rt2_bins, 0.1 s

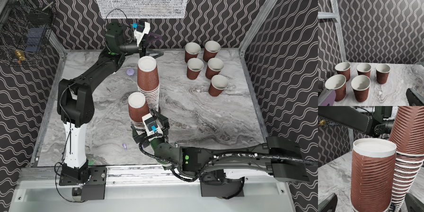R 177 21 254, 88 47 -10, 47 -88 2, 89. L 491 -44 298, 4 -100 -1, -100 -4 2, 89. Camera -46 -25 830, 43 -1 -90, -2 -100 0

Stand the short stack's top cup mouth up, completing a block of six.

0 135 131 127 127 128 126 0 128 128 128 128 128 128 0
